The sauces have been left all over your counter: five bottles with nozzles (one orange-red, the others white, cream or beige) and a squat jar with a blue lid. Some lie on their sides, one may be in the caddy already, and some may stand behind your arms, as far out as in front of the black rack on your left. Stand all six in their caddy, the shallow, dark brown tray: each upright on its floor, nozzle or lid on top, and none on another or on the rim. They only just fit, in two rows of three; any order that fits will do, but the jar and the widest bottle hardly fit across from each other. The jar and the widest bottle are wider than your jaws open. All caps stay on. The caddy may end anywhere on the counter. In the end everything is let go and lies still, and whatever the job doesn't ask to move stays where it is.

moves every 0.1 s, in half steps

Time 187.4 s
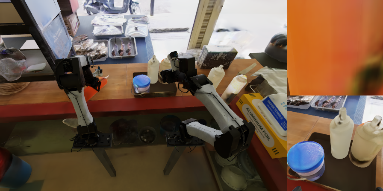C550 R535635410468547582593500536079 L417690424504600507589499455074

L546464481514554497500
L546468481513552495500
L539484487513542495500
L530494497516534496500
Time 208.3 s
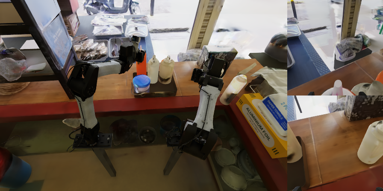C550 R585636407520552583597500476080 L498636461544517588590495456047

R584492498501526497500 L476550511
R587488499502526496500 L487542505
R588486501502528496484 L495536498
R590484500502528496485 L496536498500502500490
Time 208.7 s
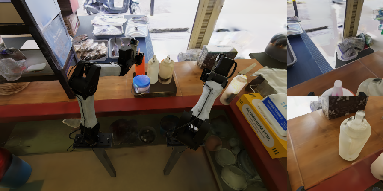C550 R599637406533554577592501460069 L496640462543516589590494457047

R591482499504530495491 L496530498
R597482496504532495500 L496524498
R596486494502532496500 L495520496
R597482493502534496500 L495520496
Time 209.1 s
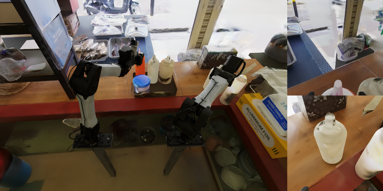C550 R613638406543556570585501447064 L497641463544516589590494457047

R597484493502534496500 L495522496
R595486492502534496500 L493522495
R569486493502526496500 L495520496
R561486493502524496500 L496514498
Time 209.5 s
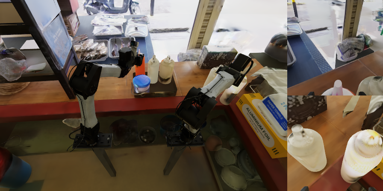C550 R624638406552557563577500437064 L496642462544515589590494457047

R556484494503522498500 L495514498
R558486493503522498500 L495514498
R552490491503522498500 L497514499
R537490493502516496500 L497514499
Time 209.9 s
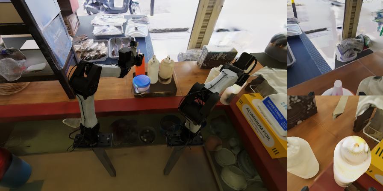C550 R631638405557558559572500430064 L496642462544515588590494456047

R533490493502514496500 L497514499
R533488493502512496500 L497514499
R536488494503514498500 L497514499
R534490495502512499500 L497514499
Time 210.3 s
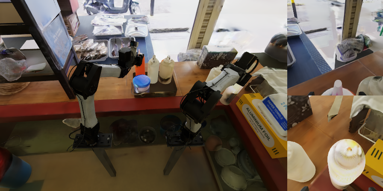C550 R634638405559558556569500428064 L496642462544515588590494456047

R531490494502512499500 L497514499
R533490493501512497500 L497512499
R526492492501510497500 L497512499
R519494494501510497500 L497512499
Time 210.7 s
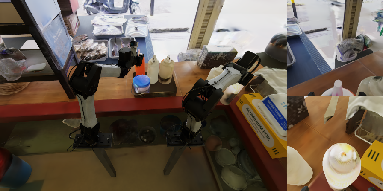C550 R637638405561558554567500426064 L496642462544515588590494456047

R515492494503508498500 L497512499
R515492494503506498500 L499512498
R513492495503506498500 L499512498
R513492495502506499500 L499512498
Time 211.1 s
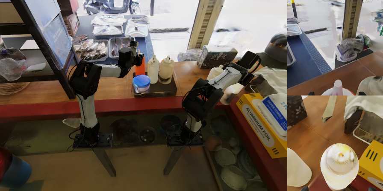C550 R637637405562558554566500425064 L496642462544515588590494456047

R510494497 L499512498
R508496498 L499510498
R505498497 L499512498
L499510498
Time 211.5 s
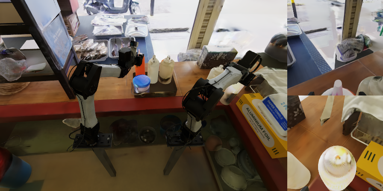C550 R638637404563557553564500424064 L496642462544515588590494456047

L499510498
L499510498
L499510498
L499510498
L499510498
L499510498
L499510498
L500510500
L500510500
L500510500
L500510500
L500508500
L500508500
L500508500
L500508500
L500508500
L500508500498500501516
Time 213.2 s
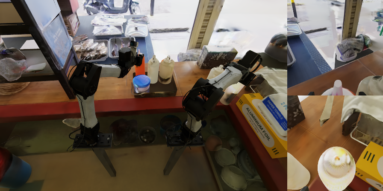C550 R639636404563557553564500423064 L496642462544515588590494456047

L500508500498500501516
L500508500498500501514
L501492502
L501490502
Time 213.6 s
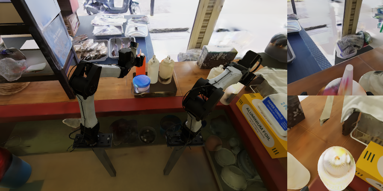C550 R639637404563557553564500423064 L496644462545518588589494456062

L501490502
R511504512502500496500 L495486491502500499500
R524506523504500495500 L491482480
R542520538504500495500 L479470459
R554530547 L473458444500500500500
R554538547503500494500 L472450433500502500500
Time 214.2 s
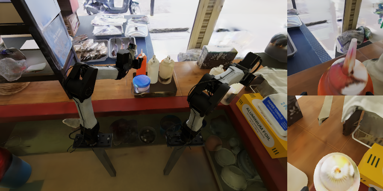C550 R644643409562559552564500423064 L493645455544523587590494456062

R550538543505500493500 L472436431506504499500
R533538530507500492500 L474434430506510499500
R520548519503500494500 L478438429504514500500
R508538509 L483444434502524503500
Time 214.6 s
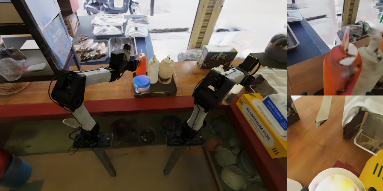C550 R650649413564556553564500423064 L486641444545528585589494455062

R503530505 L489454435498532508500
R497530502 L492460438493538513500
R495530498 L495464438491542517500
R494530497498498504460 L499458436491546517500
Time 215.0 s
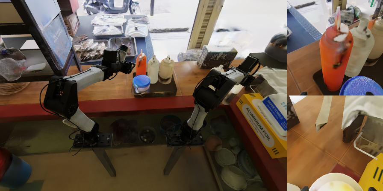C550 R651649414565554554564500423055 L481642435553541574583495444062

R494530497496498505460 L500446436494548515500
R492530498496498505460 L501440442500544512500
R491530496495498507460 L504438450504540511500
R491530496495500507460 L508442466507530505500
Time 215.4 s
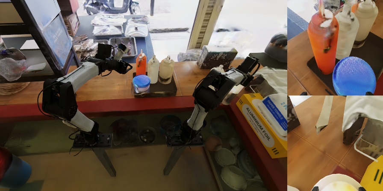C550 R651648415565553554564500423043 L479640428560551561573496431062

R490530494493498508460 L513446479512522500500
R490530494493498508490 L514450488514516497500
R490530494493498508490 L514446497518512495500
R491500496496498505490 L514442501519508494500
